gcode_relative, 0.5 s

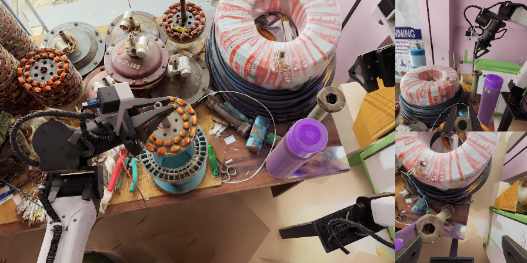R 275 -353 310, 45 -1 -89, 0 -100 1, 94. L 324 55 339, 8 -99 6, -100 -7 6, 13. Camera 88 86 870, 31 -12 -94, -36 -93 0

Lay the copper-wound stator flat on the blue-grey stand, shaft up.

T2 G91 G1 X-1.3 Y-1.4 Z-26.9 A-0.2 B-3.6 C0.5 S0.0
